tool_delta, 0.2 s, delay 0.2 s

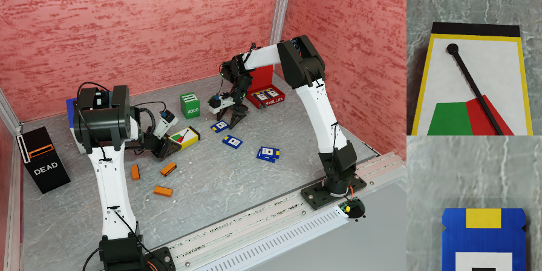R 78 686 838, -36 88 -30, -62 2 79, 67. L -111 681 720, 65 55 52, 63 0 -78, 60. Camera 701, -1 67 74, 100 1 0

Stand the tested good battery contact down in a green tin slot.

R517512470495501497502 L500500500500500500491
